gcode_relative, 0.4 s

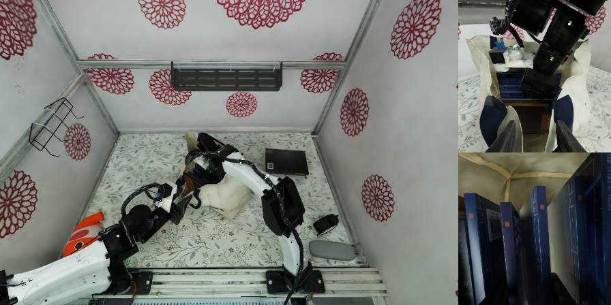R 369 9 130, 29 28 -92, 76 -65 4, 40. L 235 85 219, 80 -57 -17, -58 -82 -1, 43. Camera -127 -68 881, 64 -1 -77, -1 -100 0

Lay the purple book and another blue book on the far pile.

T1 G91 G1 X0.6 Y-0.6 Z0.1 A0.0 B0.0 C0.0 S39.1
T2 G91 G1 X0.0 Y0.0 Z0.0 A0.0 B0.0 C0.0 S0.0
